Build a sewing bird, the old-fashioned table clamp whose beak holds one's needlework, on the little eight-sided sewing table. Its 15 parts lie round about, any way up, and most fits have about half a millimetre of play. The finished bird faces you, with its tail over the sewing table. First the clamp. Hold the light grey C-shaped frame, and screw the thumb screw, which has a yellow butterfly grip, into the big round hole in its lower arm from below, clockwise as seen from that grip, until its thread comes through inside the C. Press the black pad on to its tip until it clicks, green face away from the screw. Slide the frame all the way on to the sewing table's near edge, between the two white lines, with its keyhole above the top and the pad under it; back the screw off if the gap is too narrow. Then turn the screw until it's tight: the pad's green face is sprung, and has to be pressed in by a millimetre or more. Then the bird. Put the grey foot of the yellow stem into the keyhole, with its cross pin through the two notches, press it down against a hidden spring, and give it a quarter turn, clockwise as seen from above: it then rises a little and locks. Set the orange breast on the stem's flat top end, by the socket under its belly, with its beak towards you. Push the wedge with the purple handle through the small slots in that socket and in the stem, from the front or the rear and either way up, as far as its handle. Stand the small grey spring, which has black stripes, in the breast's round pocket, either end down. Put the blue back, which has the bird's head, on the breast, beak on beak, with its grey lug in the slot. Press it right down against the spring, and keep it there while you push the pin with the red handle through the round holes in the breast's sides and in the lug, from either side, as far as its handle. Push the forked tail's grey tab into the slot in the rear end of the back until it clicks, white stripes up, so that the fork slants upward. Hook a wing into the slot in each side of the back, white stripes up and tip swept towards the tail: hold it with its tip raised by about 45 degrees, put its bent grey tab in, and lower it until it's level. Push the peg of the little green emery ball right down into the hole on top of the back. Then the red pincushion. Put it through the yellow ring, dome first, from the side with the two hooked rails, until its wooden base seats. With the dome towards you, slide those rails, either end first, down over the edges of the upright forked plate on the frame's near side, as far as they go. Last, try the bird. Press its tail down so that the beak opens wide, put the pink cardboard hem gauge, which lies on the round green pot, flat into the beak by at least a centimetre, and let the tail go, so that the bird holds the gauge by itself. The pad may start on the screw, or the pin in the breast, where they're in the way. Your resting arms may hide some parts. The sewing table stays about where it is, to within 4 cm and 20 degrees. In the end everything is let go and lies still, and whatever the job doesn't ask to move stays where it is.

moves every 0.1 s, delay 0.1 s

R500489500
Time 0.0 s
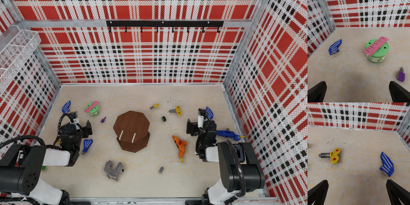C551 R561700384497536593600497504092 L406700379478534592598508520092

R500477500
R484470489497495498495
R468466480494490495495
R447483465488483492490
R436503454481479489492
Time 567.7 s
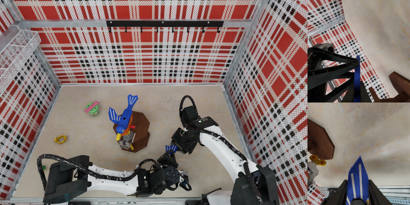C551 R527692340462592511574537444033 L525689333538532587451587490007

R499501500500500501513
R499501500
R500501500
hold
R504491499
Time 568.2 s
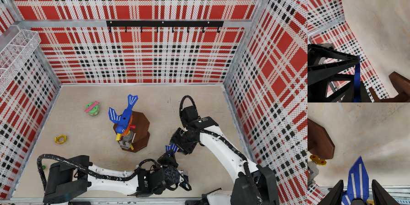C551 R527692340461592510574538444045 L525689333538532587451587490007

R508482497
R511473496
R512469493
R509480491
R505491490497499499500
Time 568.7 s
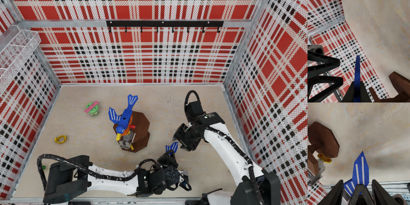C551 R530683341461591514573540444045 L525689333538532587451587490007

R502500491497499499500
R501501494
R500500496
R500500497
R500500497
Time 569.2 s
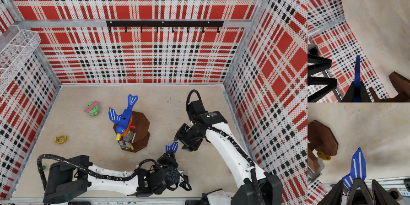C551 R531683339462592511574538444045 L525689333538532587451587490007

R500500498
R500500498
R500500498
R500500498
R500500498
R500500498
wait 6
R502501499501501506500 L500499501497500494494
R504502499502503512500 L500499501493501488494
R508502498505506522492 L500498500488503477494
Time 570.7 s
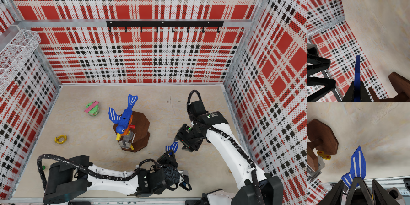C551 R532683338458590512571541443045 L525689333539532586454588488007

R508502500508507530492 L499497500484505468494
R506499502510506533494 L499491499481506461494
R501496504512504534500 L503482498480506455494
R497493506512501529500 L507476496480507451494
R496492505511500525500 L508476495480507450494
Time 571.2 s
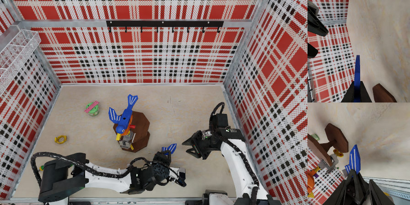C551 R538685336433570525543565437036 L522693335552534578487594469007

R494491505510498517500 L507476495481507453494
R494492504507497511500 L507474495482507455494
R495494503506497506500 L506473496485507461494
R497496503504498504500 L505475495488506467494
R498498503503499503500 L504479495493505477494
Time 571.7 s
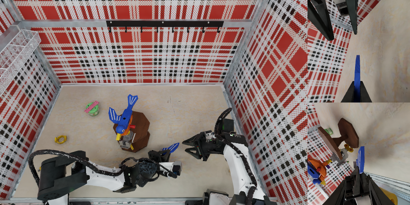C551 R537683337424559529535574443036 L522691335566523571526582449007

R499499502502500502500 L504483495497505484494
R499499502 L502487496499504490494
R499500502 L501492497500503494494
R499500502 L499495497500503496494
R499501502 L499496497500503497494
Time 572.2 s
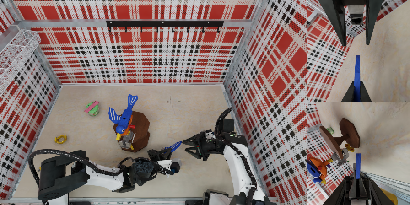C551 R537683337424558529535575444036 L523688334570518569534577446007

R499501502 L499496497500503497494
R499501502 L499496498500502497494
L499496498501502497494
L498496498501502497494
L498496498501502497494
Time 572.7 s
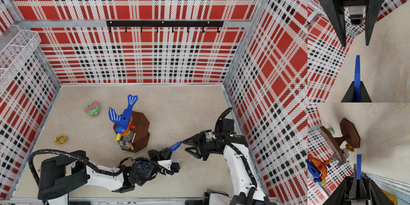C551 R537683338424558530535575444036 L524688334570517569534577446007

L498497498501502498494
L498497498501502498494
L499497498501502498494
L499497498501502498494
L498497498501502498494
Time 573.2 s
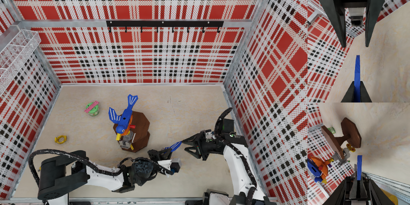C551 R536683338423557530534576445036 L524688334570517569534577446007

L499497498501502498494
L498497498501502498494
L498497498501502498494
L498497498501502498494
L499497498501502498494
L499497498501502498494
L499497498
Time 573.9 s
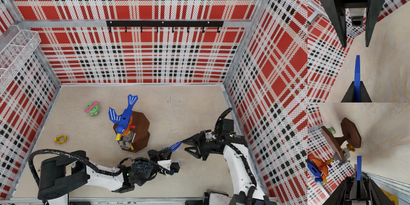C551 R536683338423557530534576444036 L523688334570517569535577446007

L499497498
L499497498
L499497498
R495504501499499501500 L499497498
R490508503499499502500 L499497499
R486511505 L499497498
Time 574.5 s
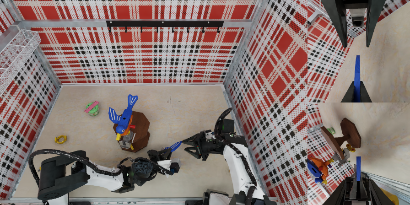C551 R536684338423557529533575443036 L523688334571517569535577446007

R485508506 L500497499
R489504508 L500496499
R492502509 L500496499
R493502509 L500497499
R493503508 L500497499
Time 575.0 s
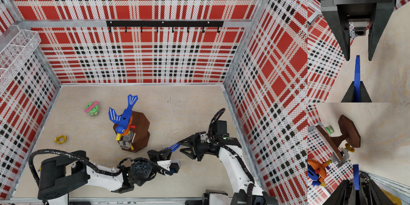C551 R531687339421555528532575442036 L523688334571517569535577446007

R494504507 L500497499
R495504507 L500497499
R495505506 L500497499
R497503506 L500497500
R498503505 L500498500
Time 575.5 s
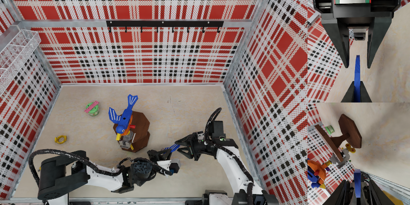C551 R529689340421554528532575442036 L523688334571516568535576446007

R500501505 L500498500
R500501504 L499498500
R500501503
R500501503
R500501503 L500497500
R500501503 L500497500
R500501503 L500498500
R500501503 L500498500
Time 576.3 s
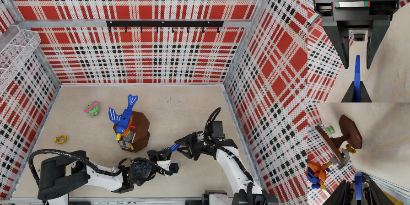C551 R529689340421555528531575442036 L523688334572516568535576446007

R500501503 L500498500
R500500502 L500497500
L500498500
L500498500
L500498500
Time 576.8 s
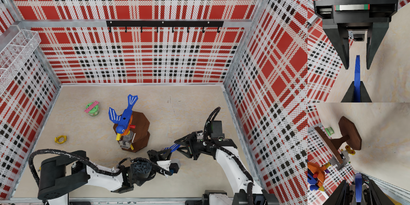C551 R529689341422556529533575443036 L523688334572516568535577446007

L500498500
L500498500
L500498500
L500498500
L500498500
L500498500
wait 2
L500498500
hold
R500499500500500501464
R500499501500500501464
R500499500500500501487
R500500500499500501494
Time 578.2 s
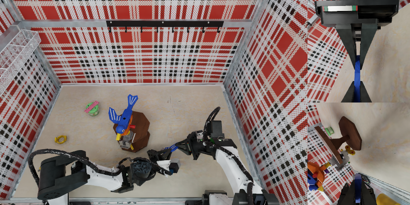C551 R529689341422556529533576444007 L523687334572516568535576446007

R500500500499500501494
R500500500499500501494
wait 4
L500500500500500500514
L500499500500500500514
L500499500500500500511
R500498499 L500501500
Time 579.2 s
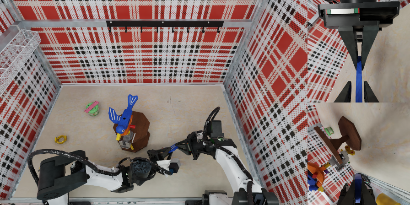C551 R529690341422556529533575443007 L523686334572515568535577446019

R499498499 L500503501
R499498499 L500504501
R499498499 L494503495
R499498499 L489502489
R499498499 L486502487
L491502490
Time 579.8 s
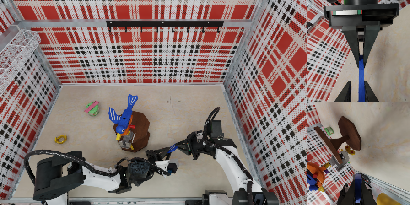C551 R529690341422556528533575443007 L520685332572515568535577446019

L493503492
L492505494
L491505493
L492504493
L493503493
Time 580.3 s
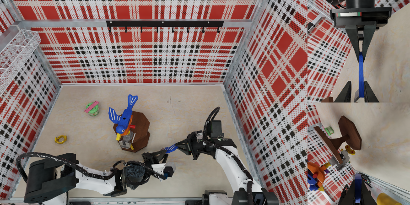C551 R528690341422555528533575443007 L518685329572515568535577447019

L493504493
L493505494
L496506496
L498506497
L499506498
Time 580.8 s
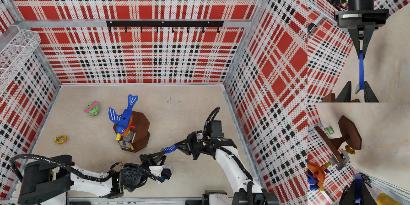C551 R528689341422555528533576443007 L516684328572514568535577447019

L499506498
L499506499
L499506499
L499506499
L499505499
L499505499
L500505499
L500505499
L500505499
L500505499
L500505499
L500505499
L499505499
L499505500
